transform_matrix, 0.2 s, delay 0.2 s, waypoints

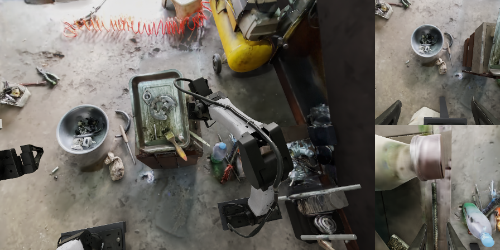R 415 -157 352, 25 14 -96, -11 -98 -17, 23. L 275 338 643, 48 1 -88, 0 -100 -1, 92. Camera 109 -66 1156, 31 -6 -95, -18 -98 0
right matrix: 0.961 -0.111 0.252 0.415 -0.150 -0.979 0.141 -0.157 0.231 -0.174 -0.957 0.352; gripper: 0.023
left matrix: 0.877 0.003 0.481 0.275 -0.003 -1.000 0.011 0.338 0.481 -0.011 -0.877 0.643; gripper: 0.092

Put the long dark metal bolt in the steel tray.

right matrix: 0.965 -0.104 0.240 0.413 -0.140 -0.981 0.137 -0.156 0.221 -0.166 -0.961 0.347; gripper: 0.024
left matrix: 0.876 0.003 0.482 0.275 -0.002 -1.000 0.010 0.338 0.482 -0.010 -0.876 0.643
